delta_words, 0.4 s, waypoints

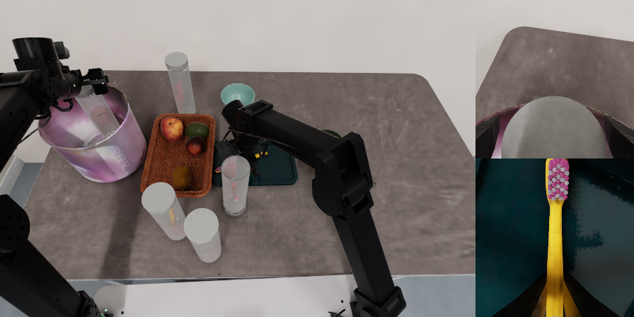R 24 684 412, -13 99 8, -41 -13 90, 10. L -398 473 517, -18 62 76, 98 1 22, 75. Camera 700, 2 85 53, 100 -2 0

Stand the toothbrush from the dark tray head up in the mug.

R right 46 up 91 away 20 tipaway 6 cw 14 tipleft 7 close 10 L right 32 up 66 near 71 tipnear 1 cw 1 open 1
